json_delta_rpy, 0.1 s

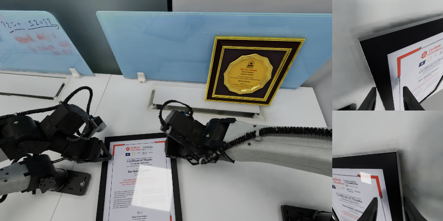R 147 33 33, 8 44 -89, 10 -89 -44, 38. L 90 256 46, -1 -43 -90, 7 -90 43, 38. Camera 1 -9 568, 48 14 -87, 15 -99 -7

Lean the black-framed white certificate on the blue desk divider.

{"right": {"position": {"x": -0.5, "y": -1.1, "z": 8.3}, "rotation": {"roll": 0.2, "pitch": -1.1, "yaw": 0.1}, "grip": 0.39}, "left": {"position": {"x": -0.4, "y": 0.0, "z": 5.5}, "rotation": {"roll": 0.6, "pitch": -1.4, "yaw": 0.1}, "grip": 0.39}}
